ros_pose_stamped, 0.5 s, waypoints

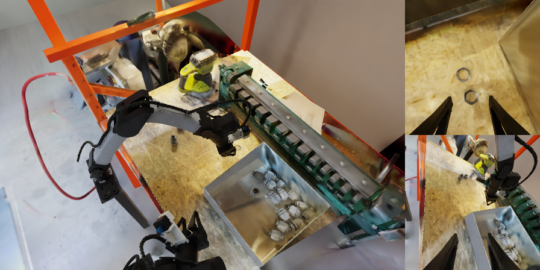R 198 -138 186, 51 78 -38, 78 -23 58, 46. L 507 56 36, 48 -16 -86, -29 -96 1, 57. Camera 137 -301 875, 30 47 -83, 85 -52 1
right_pose: {position: {x: 0.1981, y: -0.1384, z: 0.1864}, orientation: {x: -0.558, y: -0.614, z: -0.552, w: 0.088}}
right_gripper: {position: 0.0457}
left_pose: {position: {x: 0.5068, y: 0.0559, z: 0.0355}, orientation: {x: 0.955, y: -0.142, z: 0.256, w: 0.045}}
left_gripper: {position: 0.0571}

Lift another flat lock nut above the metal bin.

right_pose: {position: {x: 0.1980, y: -0.1383, z: 0.1863}, orientation: {x: -0.558, y: -0.614, z: -0.552, w: 0.089}}
right_gripper: {position: 0.0462}
left_pose: {position: {x: 0.5036, y: 0.0570, z: 0.0095}, orientation: {x: 0.960, y: -0.144, z: 0.239, w: 0.037}}
left_gripper: {position: 0.0581}
